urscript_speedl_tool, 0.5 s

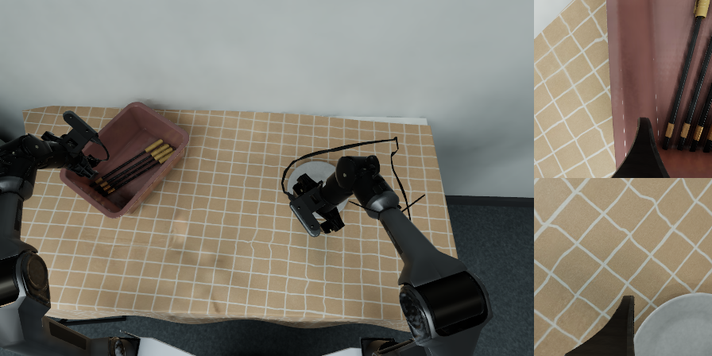R 97 760 246, -31 95 -5, -57 -14 81, 79. L -452 735 390, 0 89 46, 75 31 -59, 48. Camera 874, 0 91 41, 100 0 0

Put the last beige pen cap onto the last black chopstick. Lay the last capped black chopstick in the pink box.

speedl(in_tool([0.000, 0.000, 0.000, 0.00, 0.00, 0.00]), a=5) # right
rq_move(50) # right
speedl(in_tool([-0.025, -0.014, -0.037, -0.05, -0.18, -0.54]), a=5) # left
rq_move(50) # left
